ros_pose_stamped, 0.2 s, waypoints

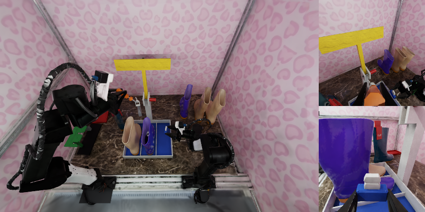R 271 -124 159, 20 98 1, 98 -20 -2, 47. L 242 72 544, 82 -53 -21, -54 -84 1, 20. Camera -112 -82 889, 63 1 -78, -1 -100 -2
right_pose: {position: {x: 0.2710, y: -0.1245, z: 0.1588}, orientation: {x: -0.549, y: -0.438, z: -0.547, w: 0.456}}
right_gripper: {position: 0.0472}
left_pose: {position: {x: 0.2422, y: 0.0716, z: 0.5441}, orientation: {x: 0.748, y: -0.215, z: 0.602, w: 0.178}}
left_gripper: {position: 0.0197}

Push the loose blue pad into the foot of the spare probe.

right_pose: {position: {x: 0.2708, y: -0.1245, z: 0.1585}, orientation: {x: -0.550, y: -0.438, z: -0.546, w: 0.456}}
right_gripper: {position: 0.0038}
left_pose: {position: {x: 0.2450, y: 0.0022, z: 0.5272}, orientation: {x: 0.722, y: -0.318, z: 0.562, w: 0.248}}
left_gripper: {position: 0.0000}
